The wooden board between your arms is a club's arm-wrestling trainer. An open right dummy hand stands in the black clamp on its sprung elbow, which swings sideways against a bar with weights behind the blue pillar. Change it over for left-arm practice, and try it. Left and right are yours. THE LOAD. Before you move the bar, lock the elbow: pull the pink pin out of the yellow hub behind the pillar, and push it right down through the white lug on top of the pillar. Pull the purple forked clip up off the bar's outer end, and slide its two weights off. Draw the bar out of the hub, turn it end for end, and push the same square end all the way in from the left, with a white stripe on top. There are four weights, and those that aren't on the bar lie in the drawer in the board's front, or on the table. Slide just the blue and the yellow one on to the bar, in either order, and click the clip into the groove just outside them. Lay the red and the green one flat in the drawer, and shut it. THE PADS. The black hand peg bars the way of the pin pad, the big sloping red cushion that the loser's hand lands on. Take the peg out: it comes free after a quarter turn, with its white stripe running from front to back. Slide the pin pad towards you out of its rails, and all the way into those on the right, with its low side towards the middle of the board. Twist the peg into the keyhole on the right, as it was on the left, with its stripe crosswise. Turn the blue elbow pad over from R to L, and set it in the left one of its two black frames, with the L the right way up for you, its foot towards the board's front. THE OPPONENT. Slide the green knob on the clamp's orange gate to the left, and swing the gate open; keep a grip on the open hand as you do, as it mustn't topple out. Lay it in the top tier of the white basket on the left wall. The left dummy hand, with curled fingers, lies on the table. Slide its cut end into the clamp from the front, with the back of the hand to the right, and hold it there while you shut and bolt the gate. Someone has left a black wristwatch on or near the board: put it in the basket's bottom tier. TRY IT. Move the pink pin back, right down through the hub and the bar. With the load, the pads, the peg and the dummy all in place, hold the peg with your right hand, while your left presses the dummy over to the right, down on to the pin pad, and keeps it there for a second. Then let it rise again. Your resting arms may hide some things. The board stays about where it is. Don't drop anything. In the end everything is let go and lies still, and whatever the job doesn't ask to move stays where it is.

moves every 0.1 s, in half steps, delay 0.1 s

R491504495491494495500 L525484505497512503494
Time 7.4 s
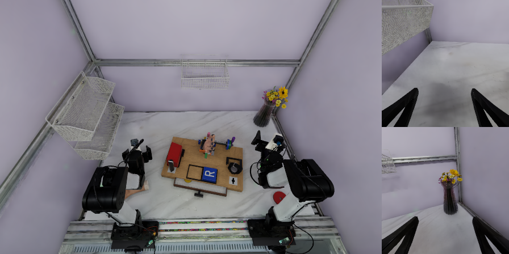C550 R605671384527486595596514475095 L429699377472535589596507528096

R483506488481488492500 L550466508494524502494
R477506485476486489500 L560454511493530503500
R473506483473484486495 L572442519494536505494
R470522486465482485495 L578450519489540506494
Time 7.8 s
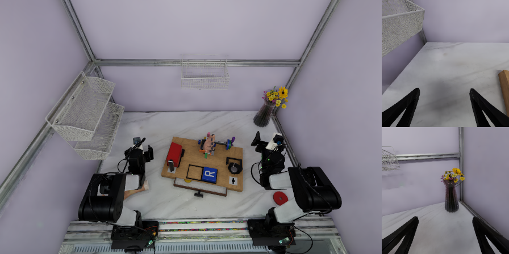C550 R604670383523490597597511478095 L433696378478537590598507521090

R471538487462482485500 L573470513485536507500
R470540486459480484500 L576470511484538508494
R469540484458480483500 L580468510485540510494
R471534487462482485500 L570466507488538507500
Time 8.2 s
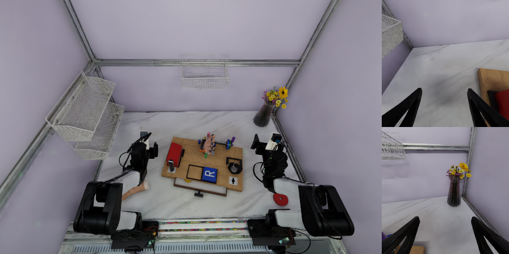C550 R600670380515501599599503485091 L444689381494540591600510503082

R471524487463480483494 L574462509489540506494
R469520487463480483494 L579460508488542507494
R471516487467482485500 L573462508491538508500
R470514486467480485500 L578460507491540508494
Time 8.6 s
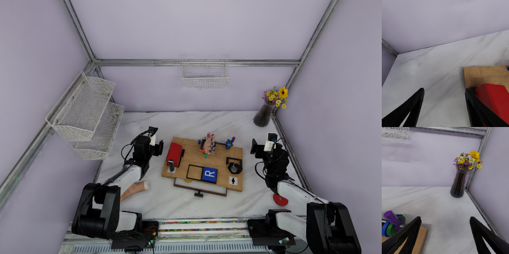C550 R596674377507520598600494494085 L457684383512546588597512481074

R468516482465478485500 L581466504488542507494
R469510484470480486500 L571472504489538506500
R466506481470478486494 L576474508489540506494
R465508479466478484494 L581482504486542509494
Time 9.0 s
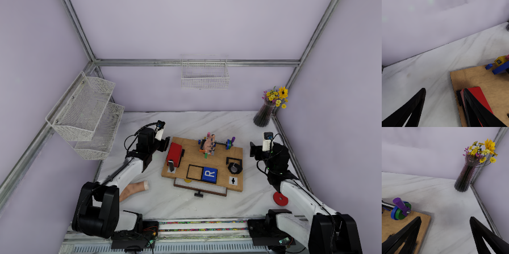C550 R593677374501535594599488504084 L468677385527550583592512463067

R469506481470480486500 L572482503488538507500
R470504478470480486500 L577476502488540507494
R469506474467478485500 L579476503488544507494
R472502479474480487500 L571482502489538506500
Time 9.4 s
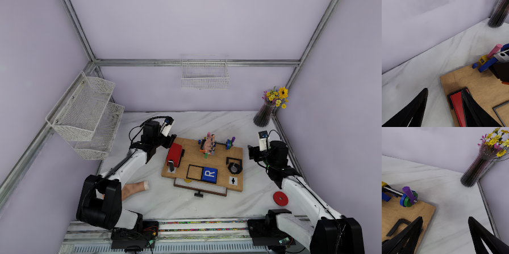C550 R589678372495550587597483515080 L479674387539555574583512446059

R471502477471478487494 L577482499489542506493
R469510474467478485494 L580484497487544506493
R472508479471480487500 L570484500489538506500
R470506476470480486500 L576484498489542506494
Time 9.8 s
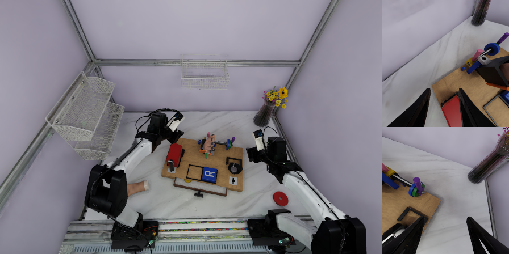C550 R585679369491562578594480527074 L490671389551559562572511431051

R472510471467478485500 L580486494485544507494
R475504476471482487500 L569488496488540504500
R477506475470480486494 L573490492487542506494
R473508470466478484494 L577494487485546507494
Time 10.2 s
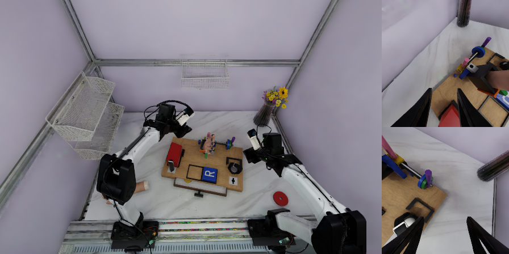C550 R581680367488573567590480538073 L501668392560563550558509419044

R477506475471482487500 L568494491487540506500
R477506472469480487500 L574498486485542504494
R478508466467480485500 L573504482482546507494
R479504474471482487500 L563502485485538504500
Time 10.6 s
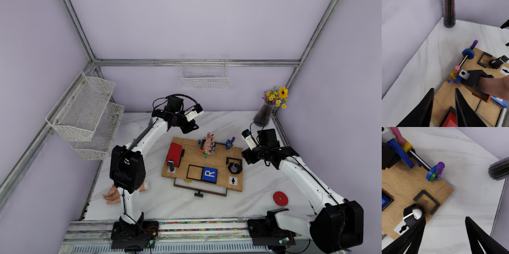C550 R577682364488583554585481549069 L512665394566566535542507409036

R476504470467480485494 L538510477488528504500
R477506465463480483494 L512514467487516503500
R473506463459476482494 L505504478491510502500
R472510456455474480500 L506498488496508498500
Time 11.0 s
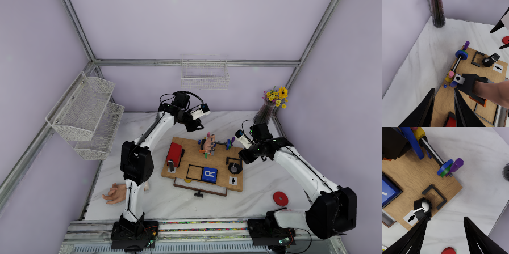C550 R572683361488591539579485560063 L518667393568569524531503405035

R478510454457476478500 L507496492499508498500
R482510455459478482500 L507500492499506498500
R489506458465480482500 L506500495
R498502466474486487500 L505500496
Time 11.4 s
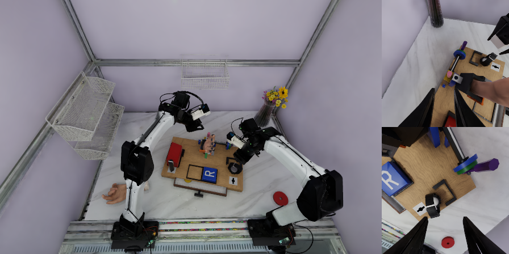C550 R567684358491597522571491570061 L518666392568569523529503404035

R498500468478488489494 L504500499
R497498471478488489494
R491498474478486489500
R490500475476486489500
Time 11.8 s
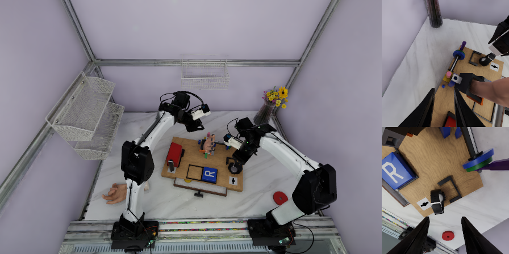C550 R565685356495599511566495575055 L518666392569569522528502404035

R493500472478488489500
R500498477482490491500
R504496479488494494500
R506494482491496495500
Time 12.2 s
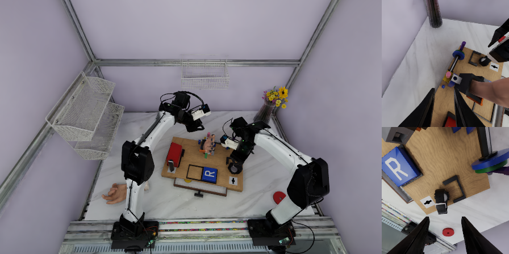C550 R563686354498600503563499578055 L519666392569569522528502404035

R506494485492496496500
R506494488493496495500
R504494489495496497500
R502496490495496497500
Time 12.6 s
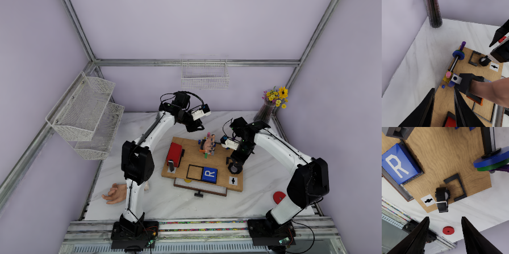C550 R563685353498600502562499578055 L519666392569569522528502404035

R501498492
R501500494
hold
hold
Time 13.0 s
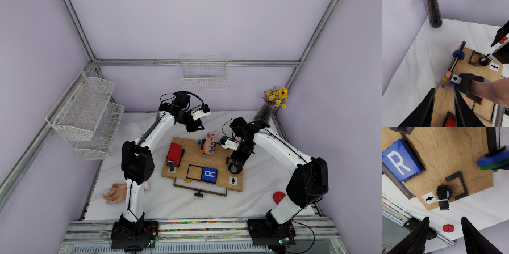C550 R564685352500600500561501579055 L519666392569569522528502404035

hold
hold
L510516500
L521532501499502498500
L530550502
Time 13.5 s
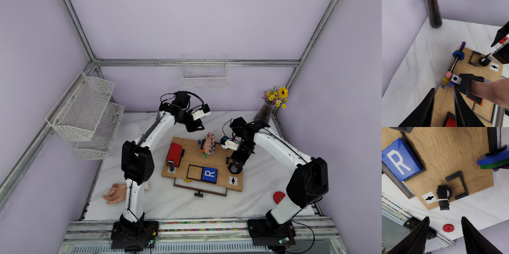C550 R564685352500600499561501579055 L519666392569569522528502404035

L531562503
L531566506496498501494
L528560509497498500494
L520544509
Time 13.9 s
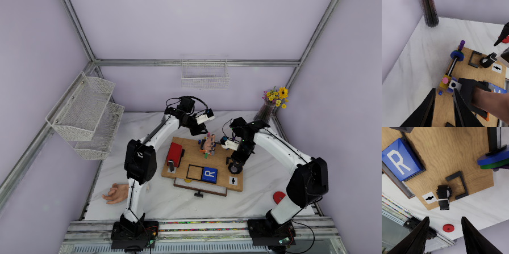C550 R564685352500600499561501579055 L525674391570569519525501403031

L515538509
L512534508
L512536508
L508538507
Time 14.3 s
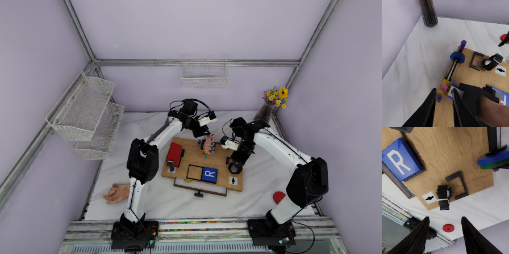C550 R564685352500600499561501579055 L528677392571568519524502403029

L506536508497496503500
L506534508497496503500
L508532509497496503500
L509528508498496504500
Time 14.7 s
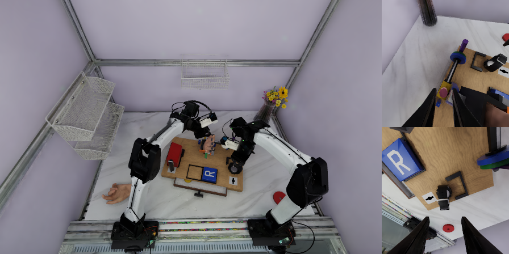C550 R564685352500600500561501579055 L530681392571568518524501403029

L505520506
L501512507
L498504510501494502500
L496502511501494502500
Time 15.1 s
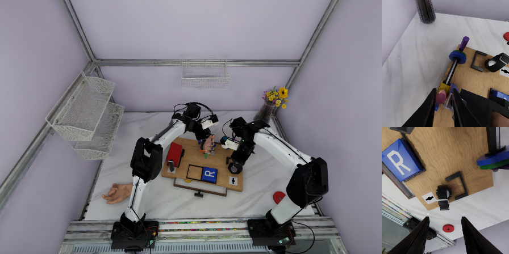C550 R564685352500600500561500579055 L531684392571569517524500403029

L496504508501494502500
L496504508
L496504508
L497504505
